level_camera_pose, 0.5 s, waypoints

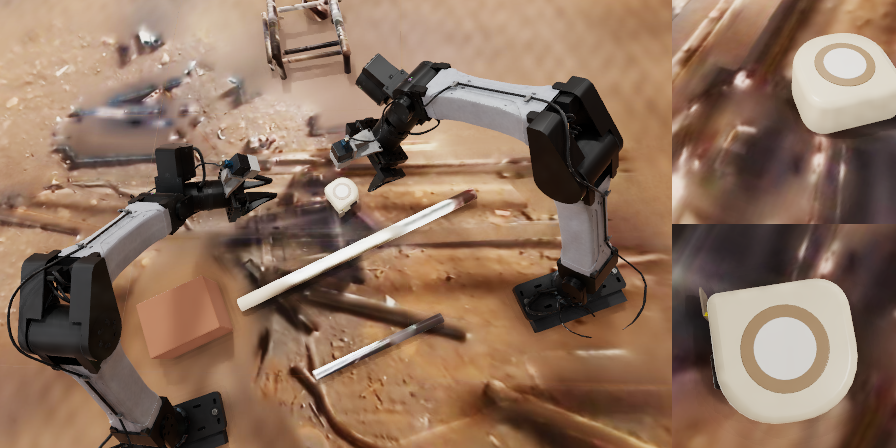R -16 772 376, -51 83 -25, -47 -3 88, 95. L -207 773 338, 84 46 28, 32 0 -95, 33. Camera 856, -8 95 31, 100 9 0
R496693344449583475453497588095 L448693334584546528532500405033

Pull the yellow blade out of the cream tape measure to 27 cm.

R487708337452583472451501587095 L448693334584546528532500405032
